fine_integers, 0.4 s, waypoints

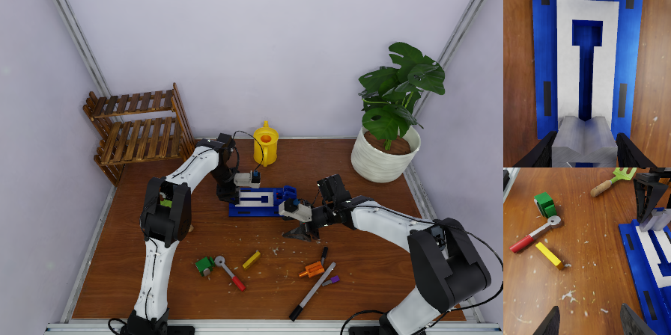R 285 -52 104, 3 80 -59, 100 -4 -1, 56. L 433 110 53, -3 -31 -95, -100 0 3, 56. Camera -108 43 882, 63 1 -78, 0 -100 -1
28461,-5157,10398,-16976,-16280,-8530,5596,43279,10977,5258,20440,-20357,2968,5638

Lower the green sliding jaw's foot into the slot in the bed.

22921,10970,7715,-12966,-19461,-6120,5598,41801,13713,10605,20551,-19101,4721,5621
